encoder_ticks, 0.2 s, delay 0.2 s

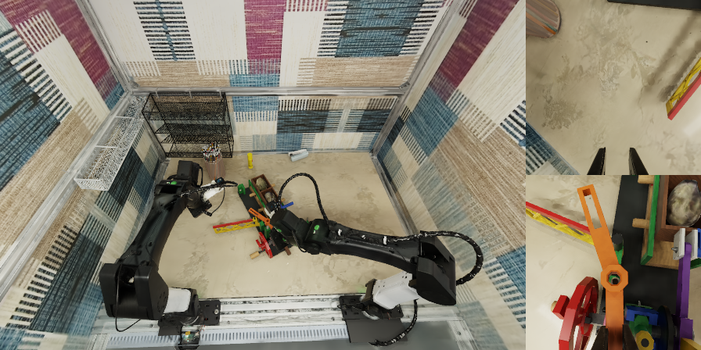R joints 61 85 59 -28 15 22, 229 8 143, 50 37 -79, 56 -83 -3, 12. L joints -6 80 72 -58 0 50, 322 273 188, 39 -4 -92, -76 -57 -30, 18. Camera -111 61 889, 62 -2 -78, -3 -100 0
2742,3015,2723,1731,2221,2294,12,1981,2955,2864,1387,2052,2615,18

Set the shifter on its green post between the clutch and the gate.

2743,3021,2707,1749,2224,2297,0,1981,2955,2864,1387,2052,2615,18
